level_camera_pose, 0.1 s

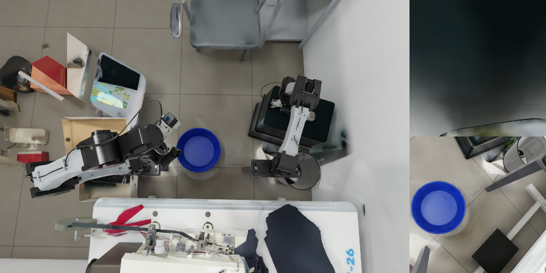R -113 701 89, 50 85 18, 69 -27 -68, 87. L 515 1253 367, 49 85 -20, 30 5 95, 56. Camera 1705, 0 99 16, 100 0 0
R472675272550585518569473432087 L629813342549585480530505595056

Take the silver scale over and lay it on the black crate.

L629815343550585482530503595046
